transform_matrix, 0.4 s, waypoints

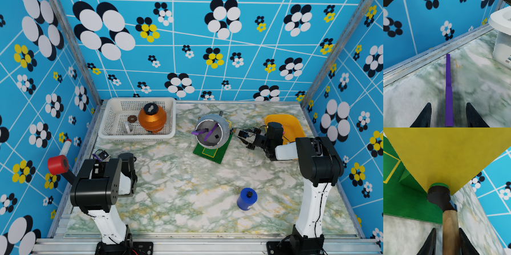R 501 -166 48, 64 68 -35, 70 -33 63, 28. L 330 435 25, 56 71 -43, 79 -61 1, 46. Camera -126 86 876, 62 -2 -78, -1 -100 2
right matrix: -0.311 0.702 0.640 0.501 0.651 -0.333 0.682 -0.166 0.692 0.629 -0.354 0.048; gripper: 0.028
left matrix: 0.261 0.790 0.555 0.330 0.345 -0.613 0.711 0.435 0.902 0.006 -0.432 0.025; gripper: 0.046

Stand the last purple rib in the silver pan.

right matrix: -0.314 0.699 0.642 0.504 0.662 -0.323 0.676 -0.163 0.680 0.638 -0.361 0.056
left matrix: 0.275 0.789 0.549 0.329 0.331 -0.614 0.717 0.436 0.903 -0.015 -0.430 0.022; gripper: 0.001
